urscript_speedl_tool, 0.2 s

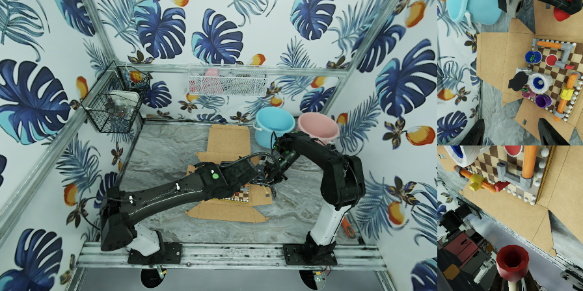R 217 705 382, -60 67 -43, 77 63 -9, 19. L 71 597 376, 19 67 72, 8 72 -69, 55. Camera 854, 2 76 64, 100 -3 0

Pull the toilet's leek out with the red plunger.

speedl(in_tool([0.045, -0.115, 0.030, 0.32, -0.09, 0.32]), a=5) # right
rq_move(219) # right
speedl(in_tool([-0.029, 0.048, -0.013, -0.20, -0.18, 0.30]), a=5) # left
rq_move(103) # left
